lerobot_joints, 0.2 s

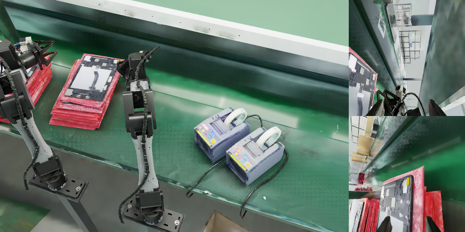R joints 27 126 88 13 -24 57, 516 145 129, 56 73 -40, 8 -52 -85, 39. L joints 44 106 67 28 70 -76, 431 390 242, 89 -45 -6, 3 -7 100, 50. Camera -379 -421 1203, 55 21 -81, 33 -94 -1
{"right_j1.pos": 26.8, "right_j2.pos": 126.4, "right_j3.pos": 87.9, "right_j4.pos": 12.9, "right_j5.pos": -23.7, "right_j6.pos": 57.0, "right_grip.pos": 41, "left_j1.pos": 44.4, "left_j2.pos": 106.0, "left_j3.pos": 66.8, "left_j4.pos": 27.9, "left_j5.pos": 70.5, "left_j6.pos": -76.4, "left_grip.pos": 54}

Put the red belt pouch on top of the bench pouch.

{"right_j1.pos": 24.1, "right_j2.pos": 123.5, "right_j3.pos": 86.1, "right_j4.pos": 2.5, "right_j5.pos": -27.5, "right_j6.pos": 49.6, "right_grip.pos": 42, "left_j1.pos": 44.4, "left_j2.pos": 105.9, "left_j3.pos": 66.6, "left_j4.pos": 28.2, "left_j5.pos": 71.0, "left_j6.pos": -76.9, "left_grip.pos": 55}
